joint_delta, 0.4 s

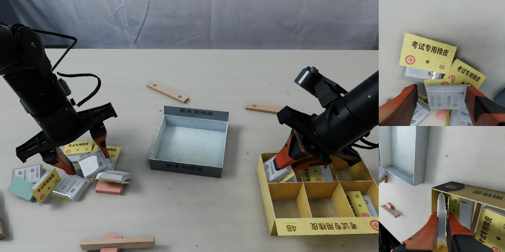R joints 2 111 -61 48 59 -33, 322 -154 63, -3 61 -80, 2 -79 -61, 9. L joints -3 116 -72 -19 52 -24, 360 179 26, 0 -23 -97, 44 -87 20, 58. Camera -11 -12 476, 71 2 -71, 2 -100 -1

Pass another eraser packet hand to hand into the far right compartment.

R500500501500499499491 L499503498495501507495
